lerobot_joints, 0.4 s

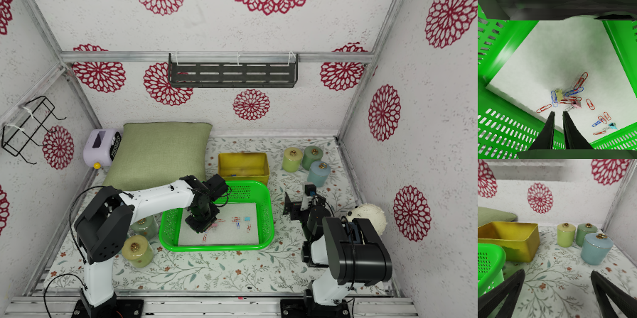R joints -2 91 8 72 -7 -1, 352 -299 116, 98 8 -17, 8 -100 0, 93. L joints -46 114 81 -55 1 -94, 261 35 45, 3 -4 -100, 75 -66 5, 15. Camera -143 -77 861, 67 0 -75, 0 -100 1
{"right_j1.pos": -2.1, "right_j2.pos": 91.3, "right_j3.pos": 8.3, "right_j4.pos": 71.9, "right_j5.pos": -6.8, "right_j6.pos": -0.5, "right_grip.pos": 100, "left_j1.pos": -45.5, "left_j2.pos": 114.3, "left_j3.pos": 81.1, "left_j4.pos": -54.9, "left_j5.pos": 1.2, "left_j6.pos": -94.1, "left_grip.pos": 16}

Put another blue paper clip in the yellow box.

{"right_j1.pos": -2.1, "right_j2.pos": 91.3, "right_j3.pos": 8.3, "right_j4.pos": 71.9, "right_j5.pos": -6.8, "right_j6.pos": -0.5, "right_grip.pos": 100, "left_j1.pos": -45.5, "left_j2.pos": 114.4, "left_j3.pos": 81.4, "left_j4.pos": -55.2, "left_j5.pos": 0.9, "left_j6.pos": -94.0, "left_grip.pos": 15}
